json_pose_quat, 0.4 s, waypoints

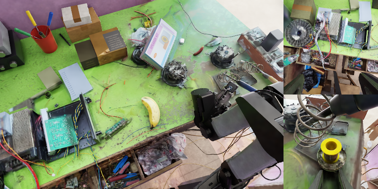R 218 -423 15, 19 -89 -42, -97 -22 3, 27. L 277 271 314, 51 0 -86, -2 -100 -1, 92. Camera 120 22 701, 37 -25 -89, -56 -83 0
{"right": {"position": [0.218, -0.423, 0.015], "rotation": [0.345, 0.662, -0.519, 0.416], "gripper": 0.027}, "left": {"position": [0.277, 0.271, 0.314], "rotation": [0.003, -0.964, 0.012, -0.266], "gripper": 0.092}}

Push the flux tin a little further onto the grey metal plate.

{"right": {"position": [0.219, -0.417, 0.019], "rotation": [0.342, 0.658, -0.522, 0.422], "gripper": 0.067}, "left": {"position": [0.277, 0.271, 0.315], "rotation": [0.002, -0.964, 0.012, -0.266]}}
